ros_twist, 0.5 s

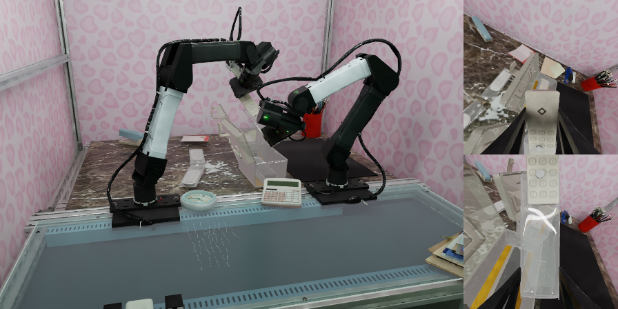R 175 -138 152, 90 2 -44, 21 -91 37, 54. L 312 -60 277, 82 0 -57, 25 -90 36, 43. Camera -1050 275 520, 92 -20 -32, -21 -98 0

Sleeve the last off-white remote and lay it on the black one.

right_twist: {linear: {x: 0.000, y: 0.003, z: -0.003}, angular: {x: -0.01, y: 0.03, z: 0.02}}
right_gripper: {position: 0.013}
left_twist: {linear: {x: -0.003, y: -0.001, z: 0.000}, angular: {x: -0.01, y: -0.01, z: 0.00}}
left_gripper: {position: 0.060}
